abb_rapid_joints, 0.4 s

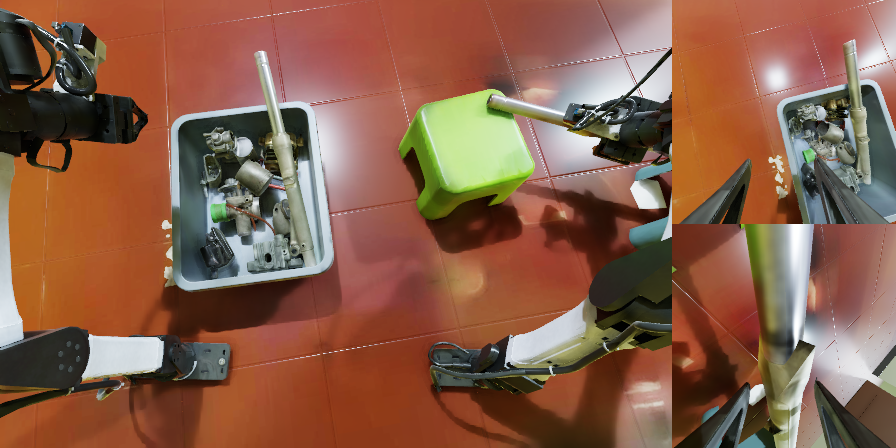R joints -28 115 104 -49 -5 -98, 452 -532 165, 48 -14 -86, 82 -27 50, 64. L joints 6 94 108 -72 6 9, 391 333 299, 53 -4 -85, -9 -100 -1, 63. Camera 90 -24 784, 26 2 -97, 2 -100 -2
T_ROB_R: MoveAbsJ [-28.0,115.1,103.5,-49.0,-5.0,-98.5], vmax, fine, tool0;
T_ROB_R: g_MoveTo 63.6;
T_ROB_L: MoveAbsJ [5.6,94.2,107.6,-71.8,5.8,9.4], vmax, fine, tool0;
T_ROB_L: g_MoveTo 62.9;

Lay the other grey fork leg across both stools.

T_ROB_R: MoveAbsJ [-22.4,106.0,102.1,-56.6,-1.6,-89.2], vmax, fine, tool0;
T_ROB_R: g_MoveTo 54.4;
T_ROB_L: g_MoveTo 63.9;
